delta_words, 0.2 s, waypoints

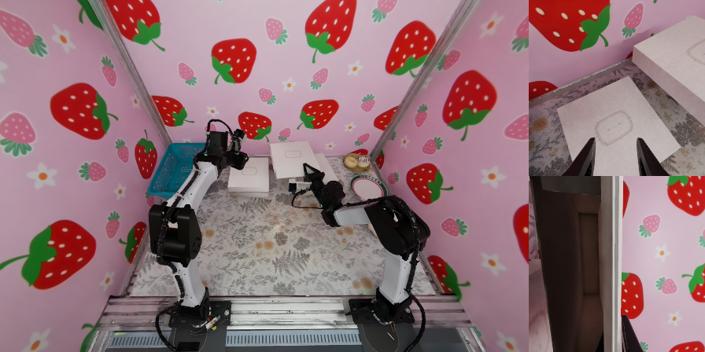R 177 606 553, -35 -13 93, -1 -99 -14, 8. L -95 576 583, 40 60 69, 87 -2 -49, 39. Camera 798, 0 77 64, 100 0 0

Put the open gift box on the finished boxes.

R left 55 down 1 near 4 tipaway 2 cw 3 close 7 L right 2 up 16 away 7 tipaway 4 cw 1 tipright 1 close 1
